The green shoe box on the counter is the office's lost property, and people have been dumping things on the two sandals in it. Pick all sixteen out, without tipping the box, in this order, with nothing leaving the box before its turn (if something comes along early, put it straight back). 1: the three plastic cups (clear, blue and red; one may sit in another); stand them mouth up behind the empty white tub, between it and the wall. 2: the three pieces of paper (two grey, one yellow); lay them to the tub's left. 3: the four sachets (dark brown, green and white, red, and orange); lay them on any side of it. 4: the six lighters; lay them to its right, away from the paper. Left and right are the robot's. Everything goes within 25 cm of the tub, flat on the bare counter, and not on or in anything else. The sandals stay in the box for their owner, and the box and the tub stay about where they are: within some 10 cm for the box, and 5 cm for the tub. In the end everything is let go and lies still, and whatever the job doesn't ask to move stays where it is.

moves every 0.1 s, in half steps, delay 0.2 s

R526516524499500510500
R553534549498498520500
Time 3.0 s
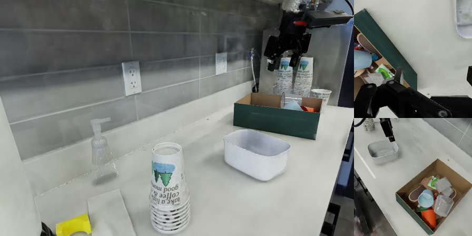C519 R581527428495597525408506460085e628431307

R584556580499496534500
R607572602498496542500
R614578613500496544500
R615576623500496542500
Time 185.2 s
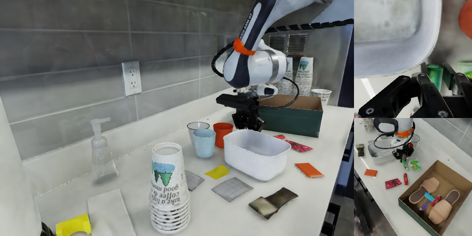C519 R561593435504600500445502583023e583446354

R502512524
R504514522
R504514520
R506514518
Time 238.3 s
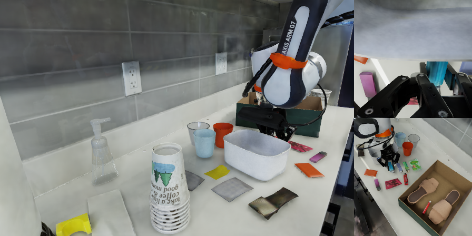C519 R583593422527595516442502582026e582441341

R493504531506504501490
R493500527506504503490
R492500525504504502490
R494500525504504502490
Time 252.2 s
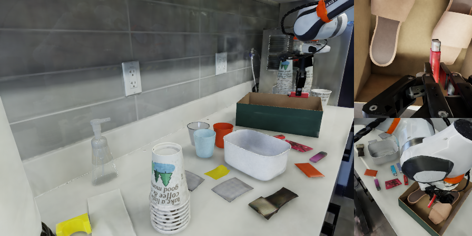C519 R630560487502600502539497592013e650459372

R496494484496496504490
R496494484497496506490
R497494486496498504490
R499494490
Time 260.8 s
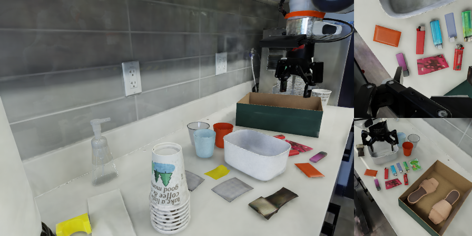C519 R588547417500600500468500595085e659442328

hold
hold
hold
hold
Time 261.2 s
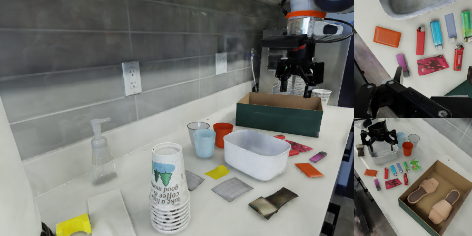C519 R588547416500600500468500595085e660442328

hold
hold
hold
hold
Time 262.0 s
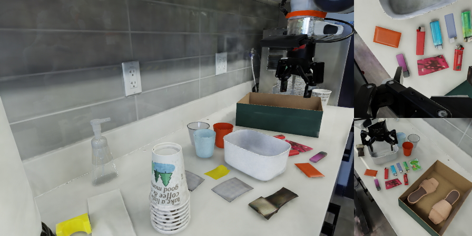C519 R588547416500600500468500595085e660442328

hold
hold
hold
hold
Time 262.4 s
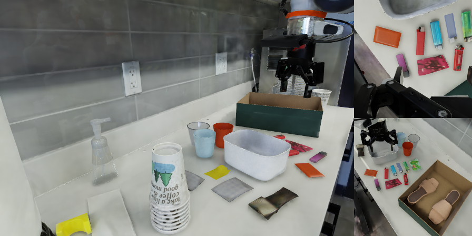C519 R588547416500600500468500595085e660442328

done
